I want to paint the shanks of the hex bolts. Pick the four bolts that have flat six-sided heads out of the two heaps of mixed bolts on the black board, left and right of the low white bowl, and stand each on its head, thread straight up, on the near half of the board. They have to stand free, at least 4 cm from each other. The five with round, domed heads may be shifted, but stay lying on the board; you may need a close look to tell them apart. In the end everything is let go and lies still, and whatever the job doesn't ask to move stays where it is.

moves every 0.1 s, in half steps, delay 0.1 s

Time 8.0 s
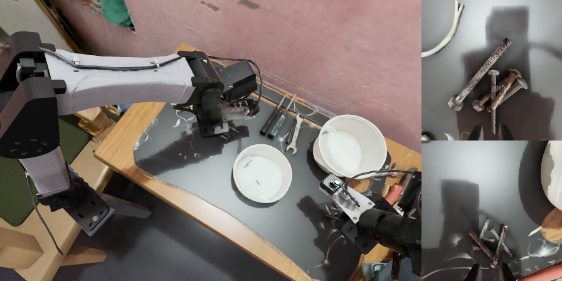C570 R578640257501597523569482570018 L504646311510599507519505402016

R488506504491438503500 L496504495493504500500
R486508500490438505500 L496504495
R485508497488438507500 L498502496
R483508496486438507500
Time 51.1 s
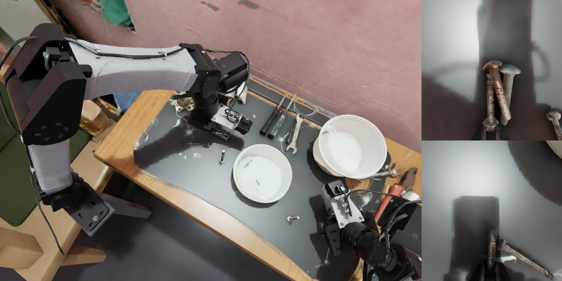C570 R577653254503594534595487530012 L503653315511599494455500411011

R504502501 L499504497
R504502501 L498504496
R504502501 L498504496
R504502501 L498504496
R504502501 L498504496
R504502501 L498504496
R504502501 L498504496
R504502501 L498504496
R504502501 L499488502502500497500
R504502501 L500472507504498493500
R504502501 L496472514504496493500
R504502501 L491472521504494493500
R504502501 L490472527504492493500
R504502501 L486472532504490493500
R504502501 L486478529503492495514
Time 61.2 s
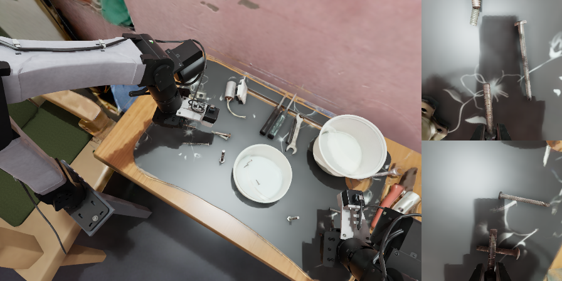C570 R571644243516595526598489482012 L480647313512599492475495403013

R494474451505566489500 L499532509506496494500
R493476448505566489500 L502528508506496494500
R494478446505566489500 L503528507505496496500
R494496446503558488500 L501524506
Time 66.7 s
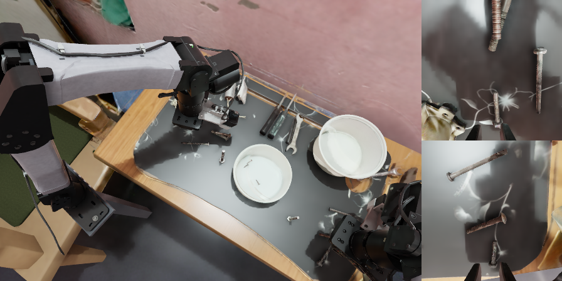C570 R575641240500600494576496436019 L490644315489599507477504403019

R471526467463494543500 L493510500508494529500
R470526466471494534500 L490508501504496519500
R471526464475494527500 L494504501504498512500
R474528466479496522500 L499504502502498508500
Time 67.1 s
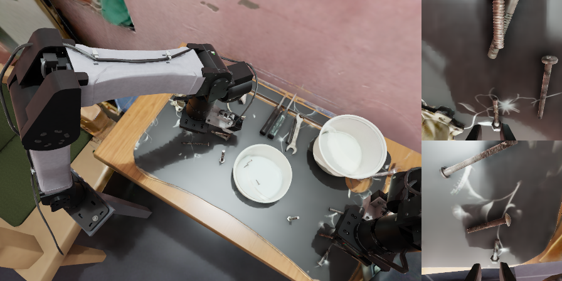C570 R574643239489598484577498436019 L489647314479597508478503402019

R480532472480496520500 L502508501502500508500
R480532475482496520500 L503510499500500507500
R484526477484496518500 L504504501501500506500
R484520477486496517500 L504500501
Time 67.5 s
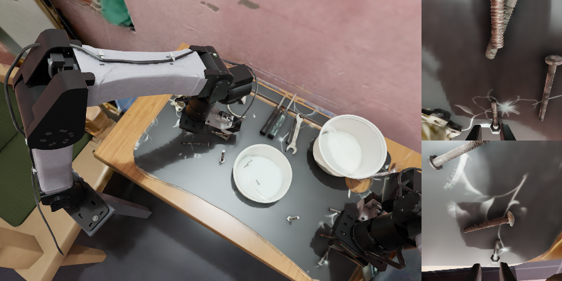C570 R572645238485597479577498436019 L488648314476597507479502402018

R485518479487496516500 L506498502
R485516479487496516500 L506498502
R485516479489496514500 L506498502
R485518479489496514500 L506498502
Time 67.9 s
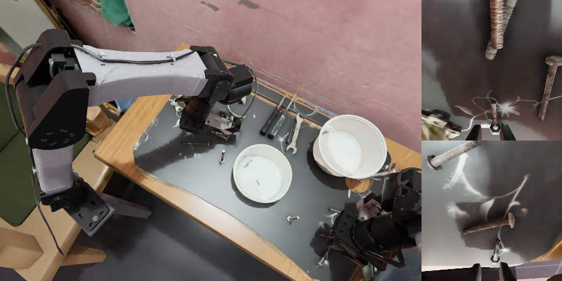C570 R572646238484596479577499437019 L488648315476597507479502402018

R486514481490498512500 L506498499
R488510485492498509500
R492504490494500506500
R494502494
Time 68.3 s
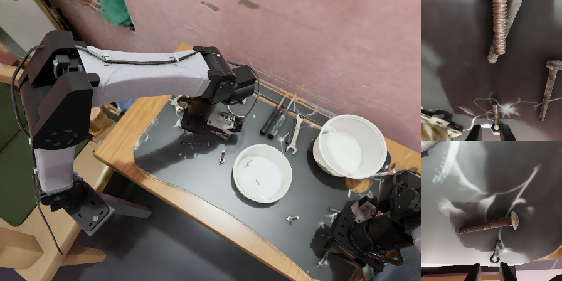C570 R571647236479594474578500438019 L489648314475596508479502402018

R498500496
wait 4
R502508494496506499500 L494510498498500503500
R502514489493512500500 L487520498496500507500
R502514489493512500500 L488518500496500507500
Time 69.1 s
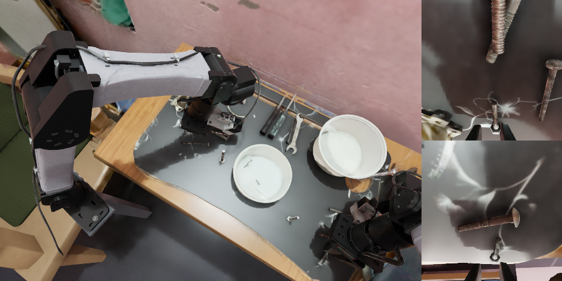C570 R571648235478594473578500437019 L488649314474596507479502402018

R500516488491514499500 L489520498496500507500
R498518489490514501500 L488520497496500507500
R496522488490512501500 L488520497496500507500
R494524487489510502500 L488520497496500507500
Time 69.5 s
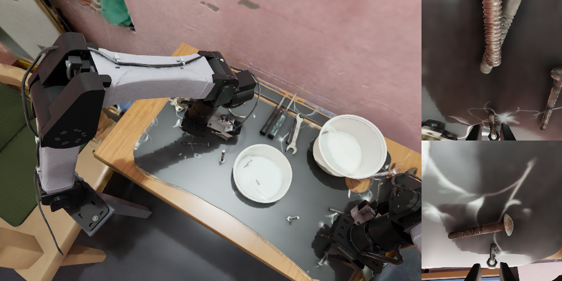C570 R571650234476593471575498434019 L488652314471595506479500402018

R495520490492508502500 L489518498496500507500
R493520488492506502500 L489512498
R493520488492506502500 L491508499
R493520488492506502500 L492508497
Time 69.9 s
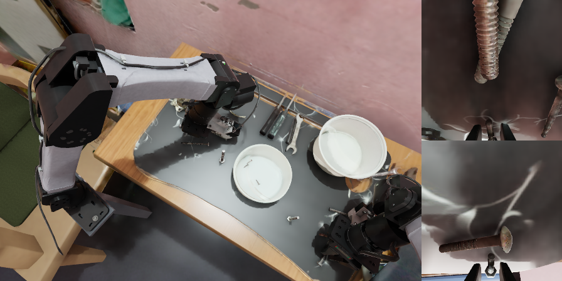C570 R571652233475592469574498433019 L487653314469595505479499402018

R494516491492506502500 L492508497
R494512491494504501500 L491508499
R495508492496504499500 L491508499
R495508492496504499500 L492508497
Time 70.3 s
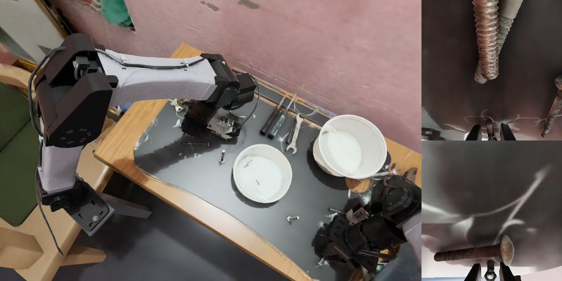C570 R571653233474591467574497433019 L487653314469595505479499402018

R495508492496504499500 L492508497
R495508492496504499500 L492508497
R495508492496504499500 L492508497
R495508492 L492508497
R496508495 L492508497
R496508495 L492508497
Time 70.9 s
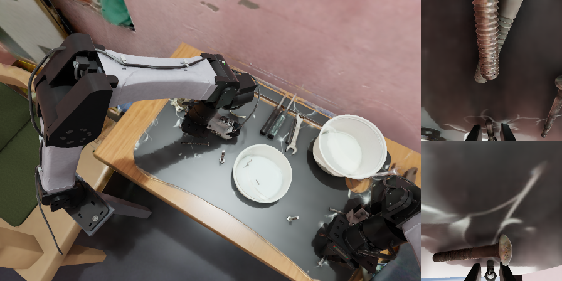C570 R570653233474591467573496432019 L487653314469595505479499402018

R496508495 L492508497
R496508495497500501494 L492508497498500503494
R496508495497500501494 L492508497498500503494
R498508496499500502491 L494508498499500502491
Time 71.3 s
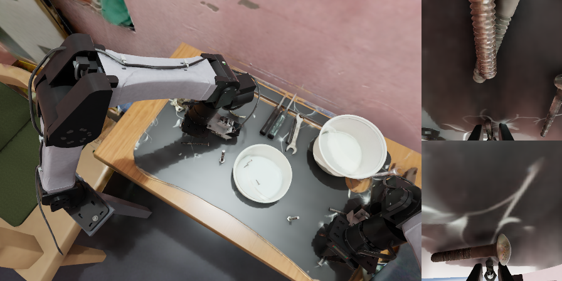C570 R570653232474590466573496431013 L487653313469595505479498402013

R498508499499500502492 L496508499499500502492
R499508502500500500495 L497508501500500500495
R498508503502498501495 L499508502500500500495
R498508503502498501495 L499508502502500501495
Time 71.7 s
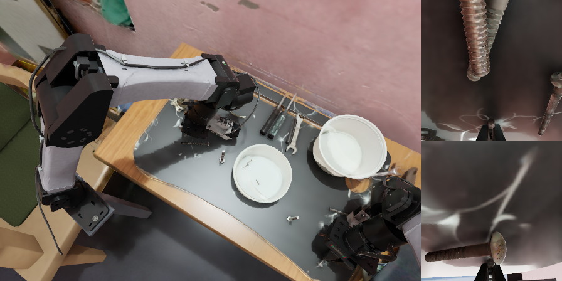C570 R570653232473590466572495431005 L487653313468595504479497402005

R498508503 L499508502
R498484503502498501504 L499484502500500500504
R498460503 L499462502
R499444504507502493500 L499442502500500493500
R500430507514504483500 L502424504499500483500
R504428512523506468500 L505424503497500467500
R507430512530508458500 L509422504496502452500
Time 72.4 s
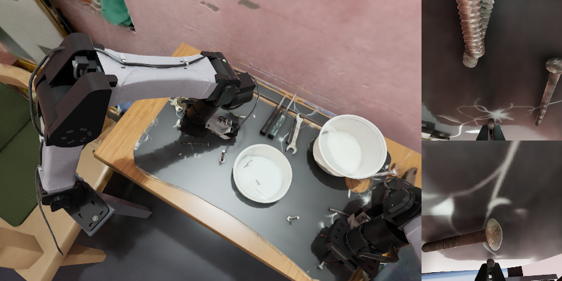C570 R569650230474591467570494429005 L485650314468595503479496402005

R512442518535510449500 L513428499495504442500
R520456528538510446500 L523440498495504435500
R527460532540510442500 L533448500494506432500
R532460535542510439500 L541450503496506428500
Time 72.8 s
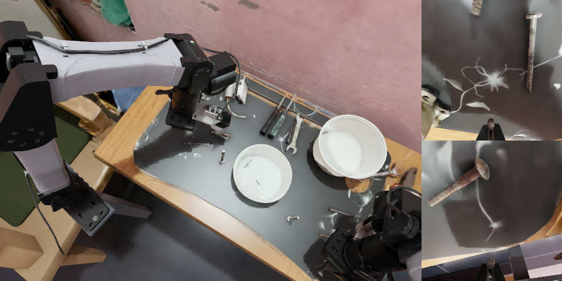C570 R567645228489597477565490425005 L481643313487599499480496402005

R534456539543512437500 L544446505496508426500
R536452540544512436500 L546444503497508424500
R537450543544514436500 L544440505500508423500
R538448541546514437500 L544438505501508422500
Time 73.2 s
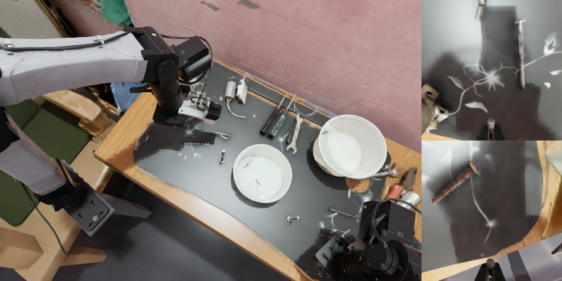C570 R567643227511599489559485421005 L480641313511599494481496402005

R538444541546516437500 L542436506501510422500
R538442541549516436500 L541436507502510420500
R535440542550516435500 L535438508504510421500
R532438540551516436500 L533438507505512420500
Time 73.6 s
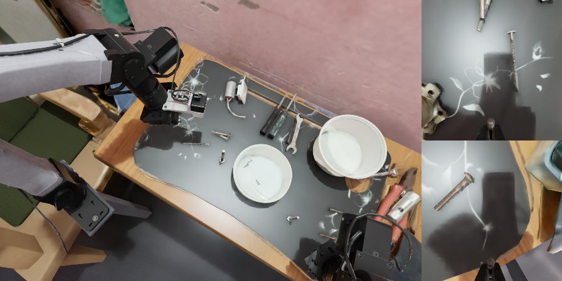C570 R567642227532595499552482416005 L478639312536593489482495402005

R530436538551518436500 L531436508507512419500
R528434537554518435500 L528436509509512417500
R526436536556518436500 L528434509511512417500
R523436534556520436500 L527432510511512417500
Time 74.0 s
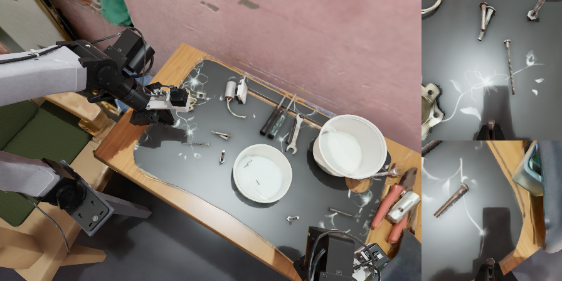C570 R566642226553584508545480413005 L476639312559580486484494401005

R522436536559520436500 L525432509514514416500
R519436536560520437500 L522430510516514417500
R519438534562520438500 L520432510518514417500
R519440534564520439500 L518434509520514418500
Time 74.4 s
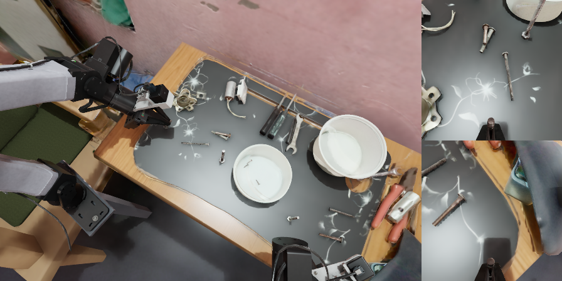C570 R566642225572567516537482409005 L474639312578560485485494401005

R519446534563520441500 L516442508519512419500
R517450533560520441500 L517452506518512421500
R514456533557518449500 L516460508519512431500
R510462533553514458500 L517460511523512443500
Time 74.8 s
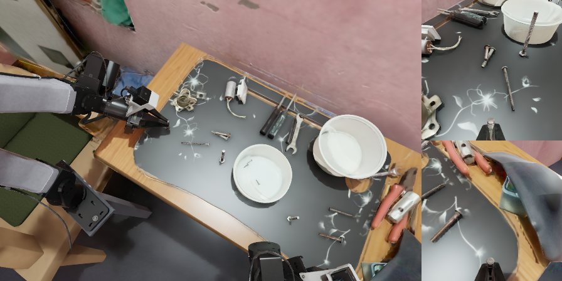C570 R567644225587546520529486405005 L474643311592537485486495401005

R506458530548510470500 L515448514527512455500
R504460531541508477500 L514450511527512465500
R501462532537506484500 L510456507523510472500
R501468527530504486500 L506468502517510478500
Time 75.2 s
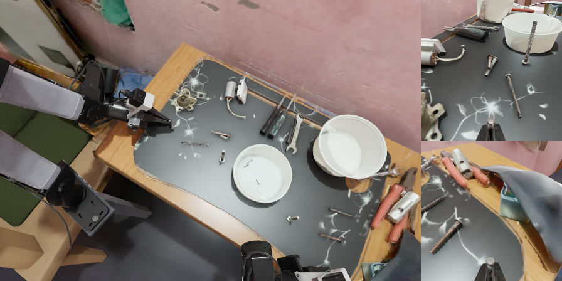C570 R568646226590537521525493404005 L475642313595527485484501401005

R498470525525502490500 L504474498513508484500
R496472524523502494500 L502474501512504489500
R495474526519502496500 L502478501510502492500
R493476526520500499500 L501482503508502495500
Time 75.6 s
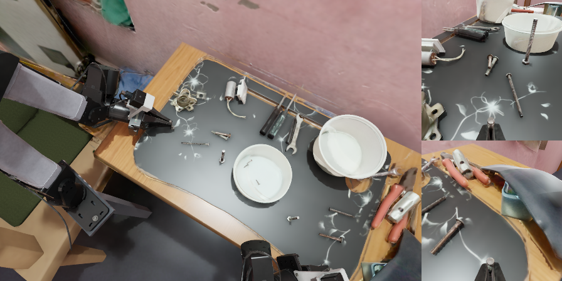C570 R568647226590537521525495403005 L475644313595527485484501401005

R494474527520500499500 L501482503508502495500
R493472529520500499500 L501480503509502494500
R493472529519500496500 L502476504513502492500
R494472527519500496500 L504474505514502490500
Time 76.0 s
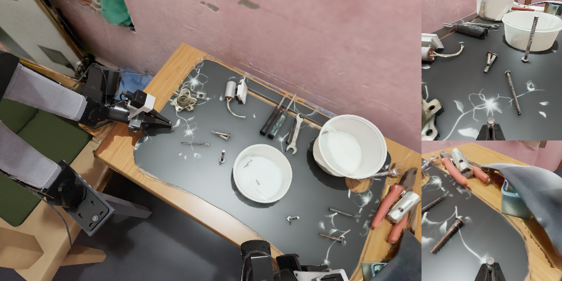C570 R568647226590538521524497403005 L475645313595528485485498401005

R494470527518500495500 L504474505514502490500
R493470529518498495500 L504474505514504490500
R496470528517500496500 L502474504513504492500
R499472523515500495500 L502476504510504492500
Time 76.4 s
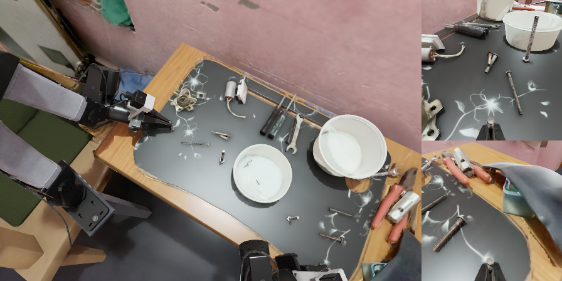C570 R567647228590538523525498403005 L475644313595528486485499401005

R501474517512502496500 L502476504510504492500
R502480508508502495500 L502482501507504493500
R501486506505500496500 L502488501506502494500
R500492500 L502492501
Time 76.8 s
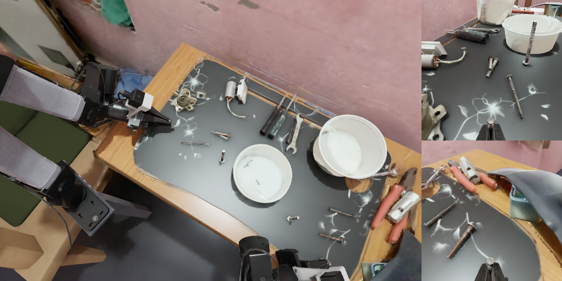C570 R567644230591535524525503403005 L475642313596526486484503401005

L502496501
R501502496
R501504496
R501506496
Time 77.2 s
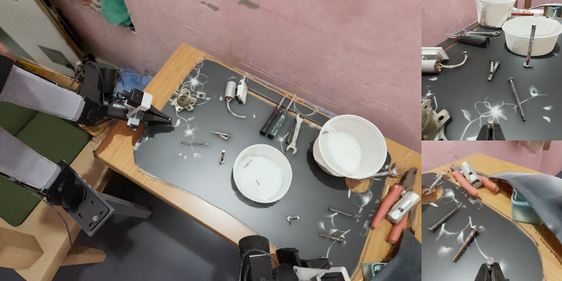C570 R567643230591534525525505403005 L475641314596525486484506401005

R502506494 L499502497
R502506494 L499502497
R502506494 L499502497
R502506494 L499504497
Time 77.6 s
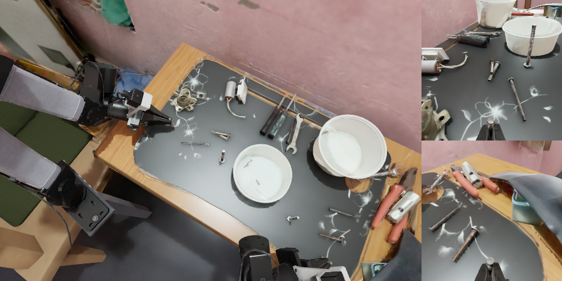C570 R567643230591534525525504403005 L475641314596525486484506401005

R501504496
R501504498
R501502498
hold
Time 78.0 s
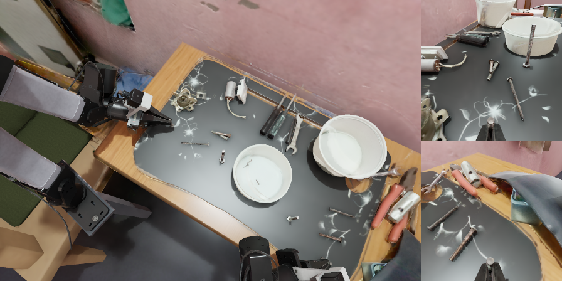C570 R567643230591534525525503403005 L475641314596525486484505401005

R501508498497502501500 L500508500496500502500
R500512500493502500500 L500516500493500503500
R500516500493502500500 L500520500491500503500
R500518500491500499500 L500524500490500505500
R501516503491500499500 L500526500490500505500
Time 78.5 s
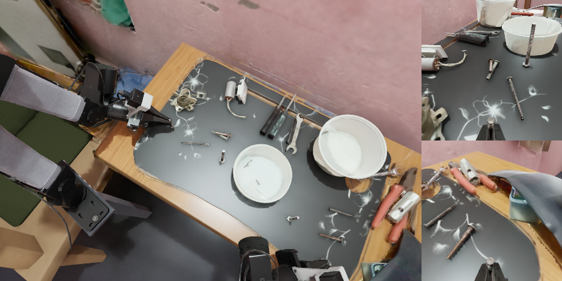C570 R567645229591534524525501403005 L475642313596525485484503401005

R499518504491502499500 L501524503490500505500
R499520504489502498500 L501526503488500504500
R498514506494502498500 L502520504491500503500
R498504511 L503514507493500503500
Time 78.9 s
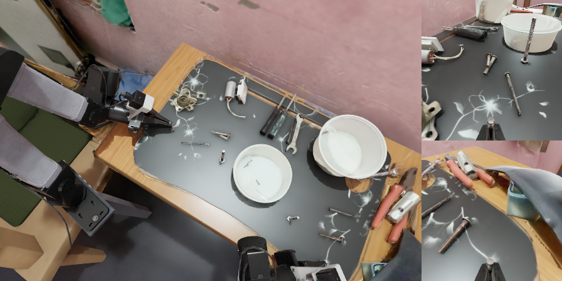C570 R567647229591534522525495403005 L475645312595526484484498401005

R498502511 L503506509
R498502511 L503506509
R498502511 L503506509
R498502511 L503506509
R498502506 L503506507
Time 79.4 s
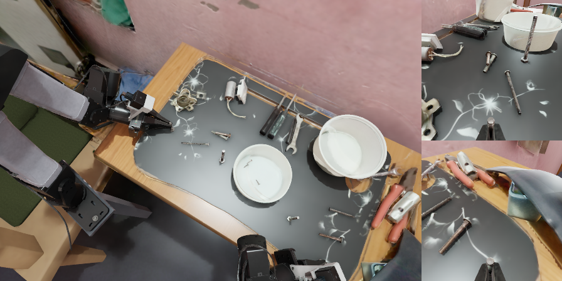C570 R567647230591534522525495403005 L475645313595526484484498401005

L502506501
L499504497
L499504497
L498504499
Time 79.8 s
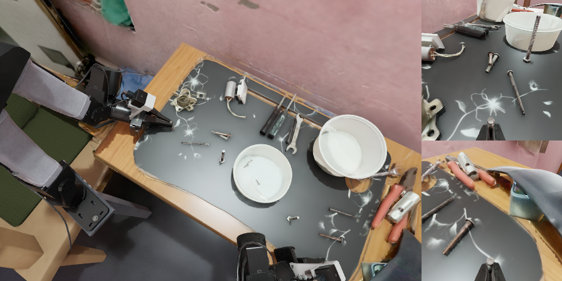C570 R567647230591534522524496403005 L475646314595526484484498401005

hold
R498506499497498501500
R498510499494498501500
R500510500494498501500
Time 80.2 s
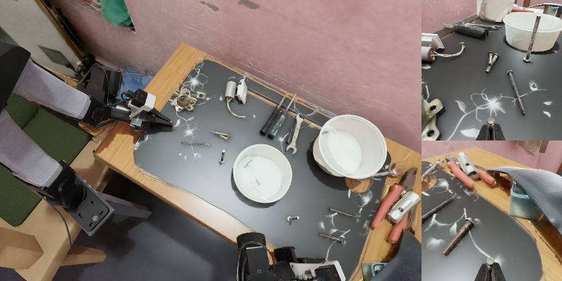C570 R567647230592534521524496403005 L475646314595526484484497401005

R500510500
R498510499
R498510499
R498510499
R498510499
R498510499
R498510499
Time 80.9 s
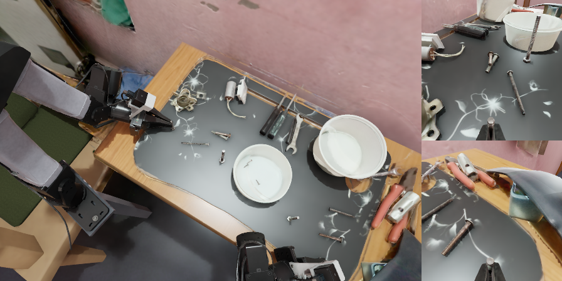C570 R567647230592533521524495403005 L475646314595526484484497401005

R498510499496498502531 L498502499500500500531
R498510499496498502531 L499502497500500500531
R498506499498498503519 L500500500502500501519
L501496503
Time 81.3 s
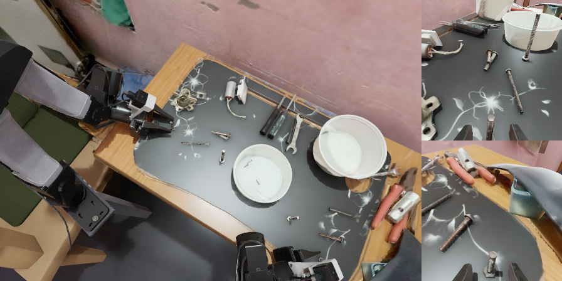C570 R567649230591535521525493403035 L475647313595526483484495401035

R500496500 L501496503
R501494498 L502494504
R501494498 L502494504
R491482496 L487478506
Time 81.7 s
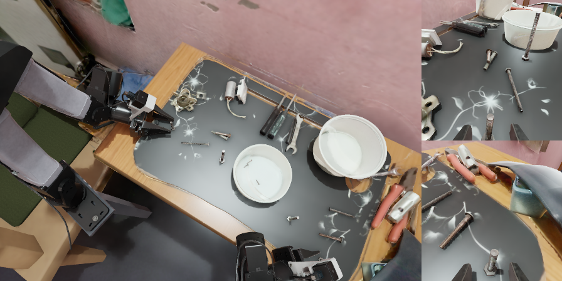C570 R567650230591536521525492404035 L475647313595527483484495401035

R480470494 L471464508
R470452490 L444446523499494504500
R464436489 L427438531492492509500
R484428480502506497500 L423446524482490512500
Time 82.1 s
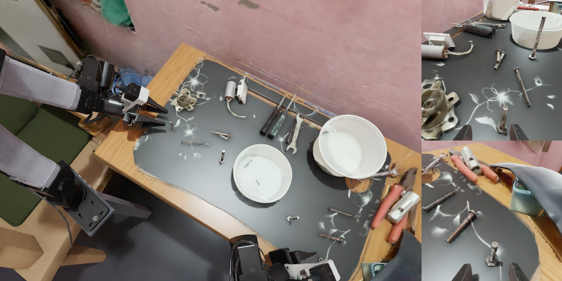C570 R562645230590537524528494404035 L468640321595530491490501401035

R504426469501506496500 L424458510474492514500
R518426462499506494500 L430468502470492516500
R516440472497504493500 L449478493474496514500
R516444475494504494500 L451482499474494514500
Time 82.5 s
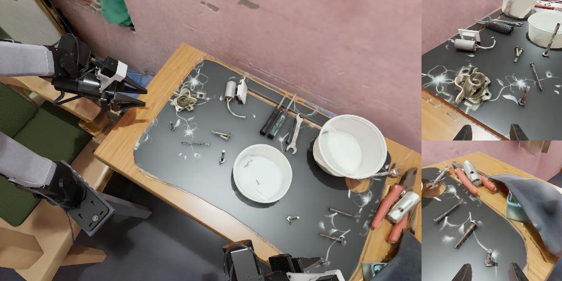C570 R562636227590537524527497404035 L458633328593536496497498400035

R521444475493504493500 L446484506471492515500
R524434475494504494500 L437478523473488516500
R518442483494502494500 L452482514476492511500
R516448487493502493500 L461486505476494511500
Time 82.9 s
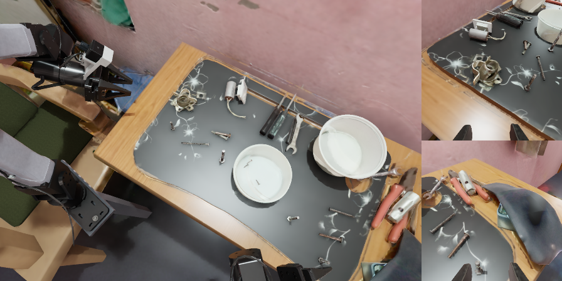C570 R564630224590537523526498403035 L449629334590543500503492400035

R515454488493502493500 L466488501476494508500
R515454488494502494500 L464488508477492509500
R514454490496502495500 L467488507480494506500
R512460493496502495500 L476492501481496504500
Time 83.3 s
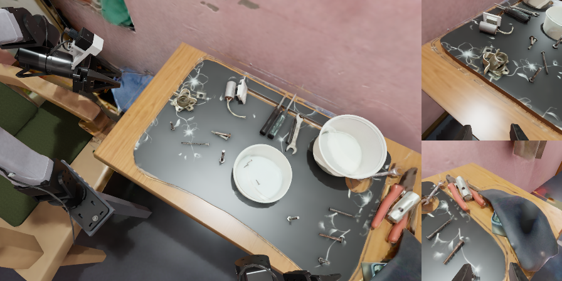C570 R565625222590537523526496404035 L442626338588548501508488401035

R509464497496502495500 L482494498481496504500
R509466497 L485496497482496502500
R509466497 L487494498483496501500
R509466497 L486494500483494501500
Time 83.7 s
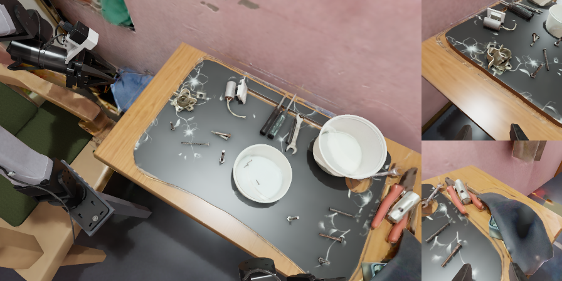C570 R566623221590536522526494404035 L440625339586550501509486401035

R509466497 L486496500483494501500
R508468498 L486496500484496502500
R508470498 L489498498484496499500
R507474500 L494500494484496499500
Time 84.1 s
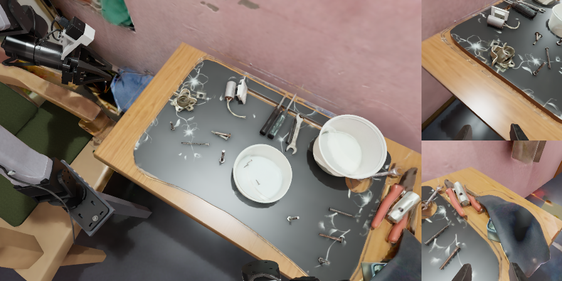C570 R567620220590536522526494404035 L437624341585552502511485402035

R504476501 L498500492485498497500
R504478501 L498500492485498497500
R503478502 L498500492485498497500
R503480502 L500500493488498497500
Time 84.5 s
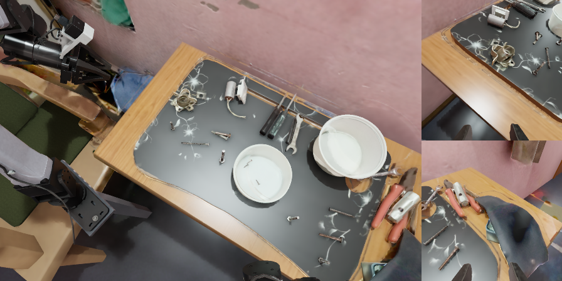C570 R567620220591536522526493404035 L437624340585552501512483402035

R504482501 L500502493489498498500
R506490499 L501500496494498498500
R504494498
R503494499
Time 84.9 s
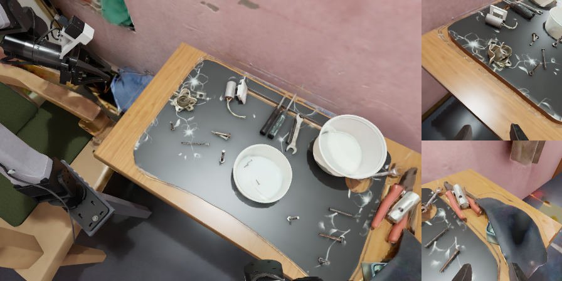C570 R567618220591536521525493404035 L437624339586552500512480403035

R502494501
R502494501
R502496501
hold
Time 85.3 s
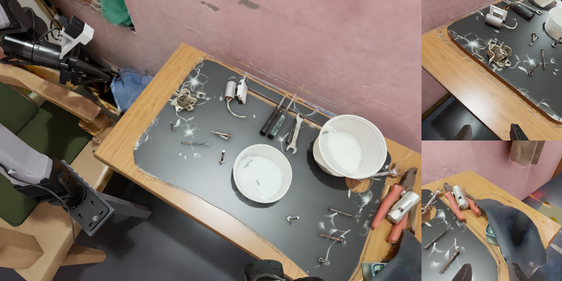C570 R567618220591535521525493403035 L437624339586552500512479403035

hold
hold
hold
hold
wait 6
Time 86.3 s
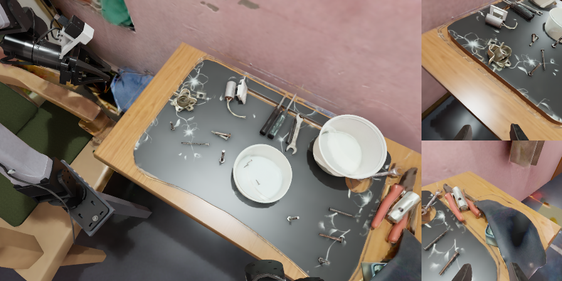C570 R568618220591535521525493403035 L437624339586552500512479403035

hold
hold
hold
